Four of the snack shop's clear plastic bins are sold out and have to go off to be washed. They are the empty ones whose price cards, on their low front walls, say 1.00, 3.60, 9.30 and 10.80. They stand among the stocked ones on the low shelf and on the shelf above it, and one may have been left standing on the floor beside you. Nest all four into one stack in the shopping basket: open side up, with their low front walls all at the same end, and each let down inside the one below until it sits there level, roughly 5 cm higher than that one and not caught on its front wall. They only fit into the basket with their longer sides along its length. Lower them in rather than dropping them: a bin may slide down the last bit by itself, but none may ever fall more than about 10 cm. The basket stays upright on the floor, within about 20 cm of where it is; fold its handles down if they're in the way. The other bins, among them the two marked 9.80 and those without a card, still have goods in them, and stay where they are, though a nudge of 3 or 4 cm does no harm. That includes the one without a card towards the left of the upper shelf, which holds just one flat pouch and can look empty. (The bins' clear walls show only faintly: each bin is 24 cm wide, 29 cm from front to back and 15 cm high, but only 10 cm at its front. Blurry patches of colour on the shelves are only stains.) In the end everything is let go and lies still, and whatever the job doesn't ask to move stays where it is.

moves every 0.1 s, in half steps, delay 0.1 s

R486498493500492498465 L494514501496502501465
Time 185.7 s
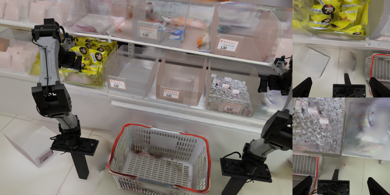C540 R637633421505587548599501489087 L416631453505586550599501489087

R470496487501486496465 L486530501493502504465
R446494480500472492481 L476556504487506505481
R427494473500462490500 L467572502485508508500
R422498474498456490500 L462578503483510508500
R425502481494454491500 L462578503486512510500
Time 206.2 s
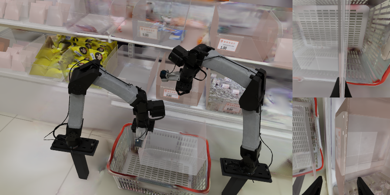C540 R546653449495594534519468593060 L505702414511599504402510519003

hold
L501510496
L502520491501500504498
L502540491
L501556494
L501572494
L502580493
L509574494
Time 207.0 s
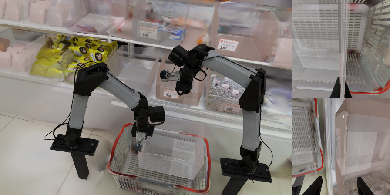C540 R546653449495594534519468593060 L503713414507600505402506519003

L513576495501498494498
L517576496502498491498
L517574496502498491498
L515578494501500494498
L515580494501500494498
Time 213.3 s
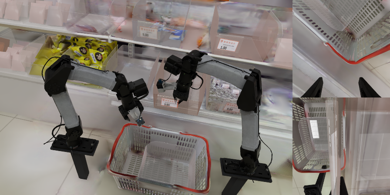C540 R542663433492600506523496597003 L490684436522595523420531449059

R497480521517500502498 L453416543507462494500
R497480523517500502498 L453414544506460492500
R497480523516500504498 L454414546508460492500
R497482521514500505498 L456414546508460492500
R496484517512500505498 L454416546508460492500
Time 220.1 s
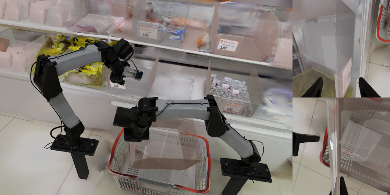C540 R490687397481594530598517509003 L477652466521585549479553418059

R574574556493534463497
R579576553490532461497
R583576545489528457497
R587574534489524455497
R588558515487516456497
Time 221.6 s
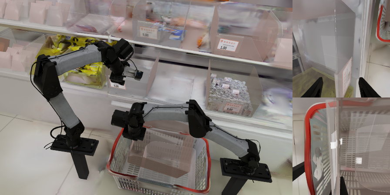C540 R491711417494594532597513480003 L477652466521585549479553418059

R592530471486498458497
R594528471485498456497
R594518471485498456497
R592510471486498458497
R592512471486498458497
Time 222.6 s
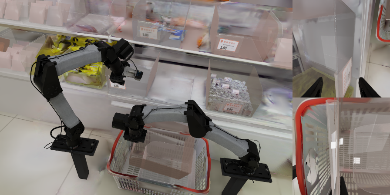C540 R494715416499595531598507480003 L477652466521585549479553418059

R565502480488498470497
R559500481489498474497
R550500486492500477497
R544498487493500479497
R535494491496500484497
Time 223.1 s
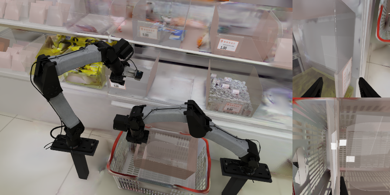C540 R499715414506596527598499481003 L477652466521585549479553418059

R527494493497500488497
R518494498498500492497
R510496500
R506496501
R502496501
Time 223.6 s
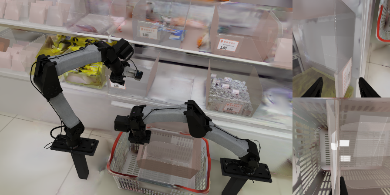C540 R503715413512596526598493481003 L477652466521585549479553418059

R499496502
R497496503
R497496503
R496496501
R498498500
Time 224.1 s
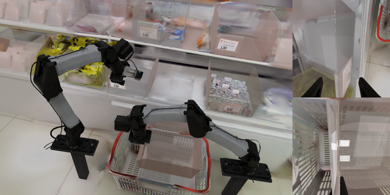C540 R503715413512596526598493481003 L477652466521585549479553418059

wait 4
R496510493
R495522487
R495536487
R496546491
R498546490
R496546491
R498548490
R500548490
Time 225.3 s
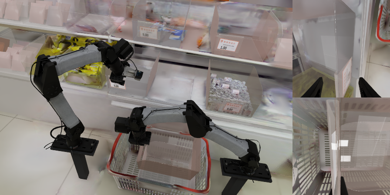C540 R502718413510596526598495481003 L477652466521585549479553418059

R501554489
R503554489
R501554489
R503554489
R505552488
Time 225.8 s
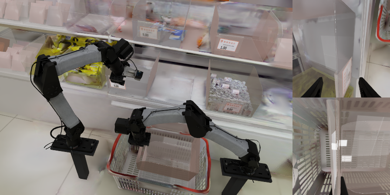C540 R501720413509596526598496481004 L477652466521585549479553418059

R507552488499502494497
R509550487499502494497
R509550487499502494497
R509548487499500494497
R508542490499500494497
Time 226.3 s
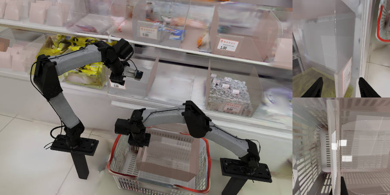C540 R502723413510596526598496480004 L477652466521585549479553418059

R504528493
R500508498
R498494500
R499492502
R500492502
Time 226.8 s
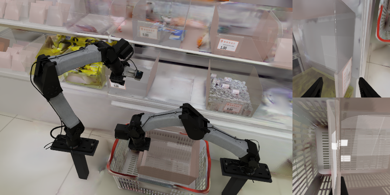C540 R503727412512596526598494480004 L477652466521585549479553418059

R500492502
R500492502
R500492502
R500492502
R500492502
R500492502
R499492496
R496490493
R494492483
R491494473
R490498469
R493504471
R498514482
R501524494
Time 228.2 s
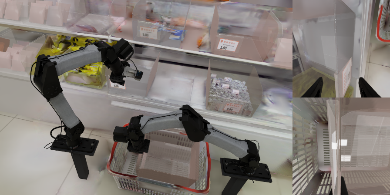C540 R501726407510596526598494481004 L477652466521585549479553418059

R509532502
R513540503498502499497
R524544506494502499497
R528536505488502503497
R524522506485500508497
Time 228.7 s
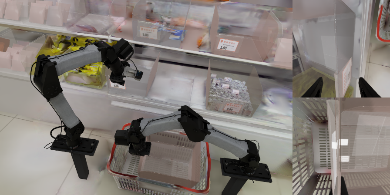C540 R507735407514596524598490481004 L477652466521585549479553418059

R516500506484500512497
R510490508486500512497
R510494508485500508497
R506510507487500505497
R503522505488498503497
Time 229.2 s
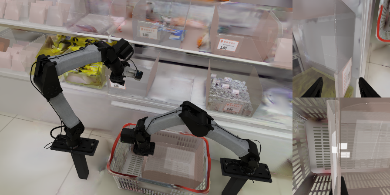C540 R508735409510598517598494481004 L477652466521585549479553418059

R499532506490498502497
R495544505492498500497
R489558507492500500497
R485566508
R489558507
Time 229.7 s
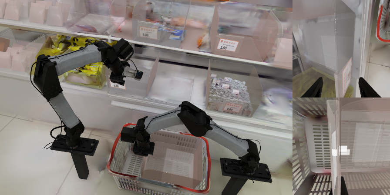C540 R507740409509599514598493482004 L477652466521585549479553418059

R491546506
R491538504
R489534505
R491534504
R491536506
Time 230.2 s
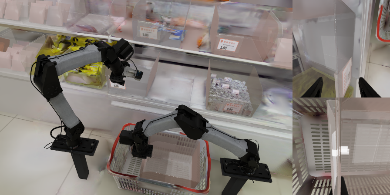C540 R506744409510599513598492482004 L477652466521585549479553418059

R491536506
R491536506
R491532506
R491528506
R493524506
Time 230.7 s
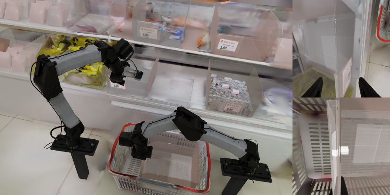C540 R506747409511599513598491482004 L477652466521585549479553418059

R493522506
R493522506
R491520506
R491516504
R491510504
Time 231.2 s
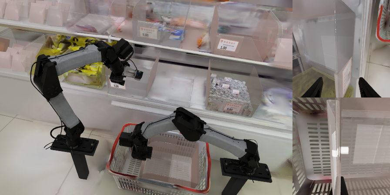C540 R506749410511599512598491482004 L477652466521585549479553418059

R493504504
R492500502
R492500502
R492500502
R492500502
R492500502
R492500502
R492500502
R492500502
R492500502
R492500502
R492500502502500501540 L504512507
R493498504502500501540 L505522513
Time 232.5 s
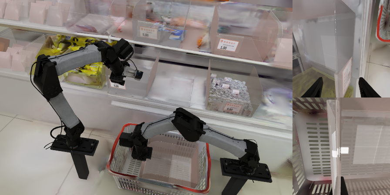C540 R506749411511598513598492482028 L477652466521585549479553418059

R494498499500500502529 L510542524
R501502494 L514560534
R502488491 L518566541
R500472492 L523564542502500500500
R498444492 L516544515492500502487
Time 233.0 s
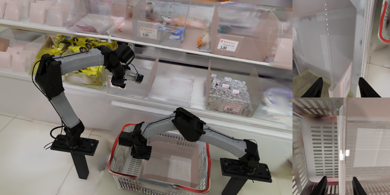C540 R505748411510598515598492482044 L477661470519585549479552417059

R494414493 L505526486482502502487
R491390496497502503491 L497516464472502505479
R489378497497502503491 L492510450465500507486
R507382496498502500495 L488510443461498510479
R524392498499504496500 L483520430454500513486
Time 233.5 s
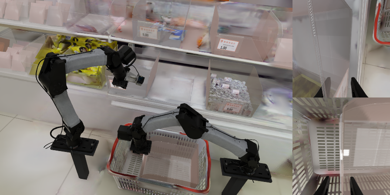C540 R503733412509598515598494482036 L478662467518589541479544413028

R545402499500504492500 L476524419450502514482
R556408501501504489500 L470530411445502518489
R565414503503504489500 L466534403441502521493
R565416507506504490500 L463536398438502524500
R564416509508504492500 L465534408448502521489
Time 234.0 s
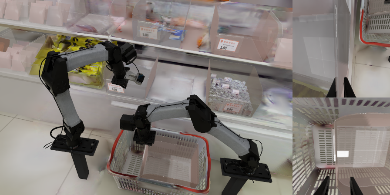C540 R511714413513597519598491481036 L477662459515596523478526406008

R563416511509504494500 L468532419457502519490
R563418513509502494500 L472526435467502516495
R565420513509502494500 L476520454478500512500
R565422513509500496500 L478510454484500510500
R567424512509498496500 L478502452486500510500
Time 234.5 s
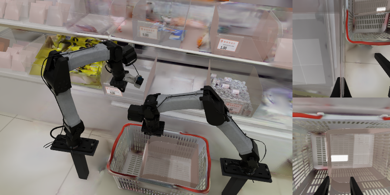C540 R520699416513596526597492479036 L475663454513598514477517404003

R567424512509498496500 L474486447492502508498
R567424512511496495500 L475470450499502506498
R567426512511494495500 L481472465
R571428511511494495500 L486476487508500500498
R571428513512494497500 L496480509512500497498
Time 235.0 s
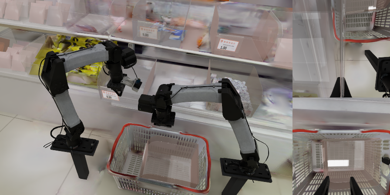C540 R531684419512593534598495480036 L472661444508599506476508403003

R571430513512494497500 L500482516514500497498
R569430514512492497500 L502482516513500495498
R569432512512492497500 L502482516513500495498
R571434511514492497500 L502482516513500495498
R571436511514492497500 L504484517513500495498
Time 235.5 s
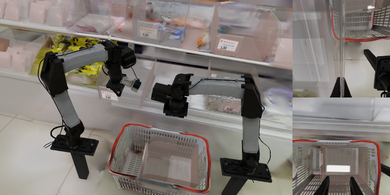C540 R543667423508589545598500483036 L471661443508599507476508403003

R571436511514492497500 L506488517511500495498
R569436514514490497500 L508490517509500496498
R569438512514490497500 L512494514507500496498
R569438512516490496500 L511494512505500495498
R566440510516490496500 L511494510505500495498
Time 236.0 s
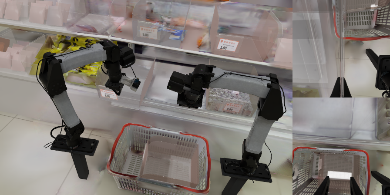C540 R555653426504584554599504487036 L471660445509599510476512404003

R566440510516490496500 L508494506
R566440510516490498500 L505496503
R564440511516490498500 L502496501
R562438509518490498500 L502496501
R558438510517490496500
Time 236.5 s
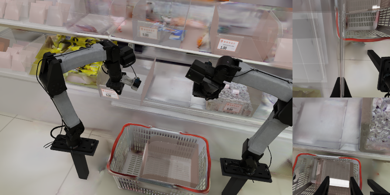C540 R567640428500577563599508491036 L472660446510599511476513404003

R556438509517490496500
R552432512517490496500
R548424513520490499500
R547418513523490501500
R546418511522490499500
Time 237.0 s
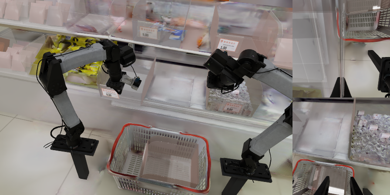C540 R578626430497569572600509495036 L472659446510599512476514404003

R544418512522490499500
R542418510522492497500
R540420511522492497500
R537418509524492496500
R540418511524492496500
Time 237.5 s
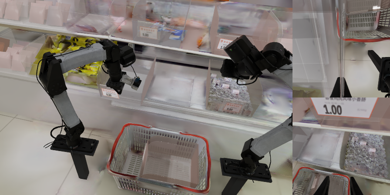C540 R589609432496557582600509499036 L472659446510599512476514404003

R537414509524494496500
R536412512526494498500
R532410513526494498500
R532414513526496498500
R528410514526496498500
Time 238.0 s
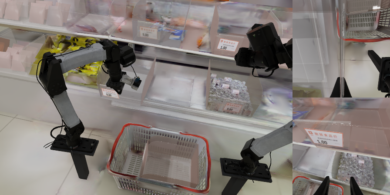C540 R598594433498546589600506499036 L472659446510599512476514404003

R526410514528496497500
R529410518528498497500
R528412520528500497500
R531416525526500498500
R532418529527502500500
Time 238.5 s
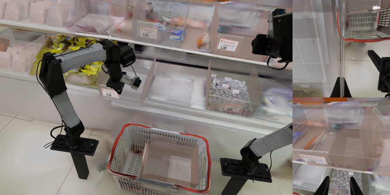C540 R611578434507531595600503492036 L472659446510599512476514404003

R535436535522502499500
R529450536518498500500
R514462532516492500500
R503474522513488503500
R498484515511486503500
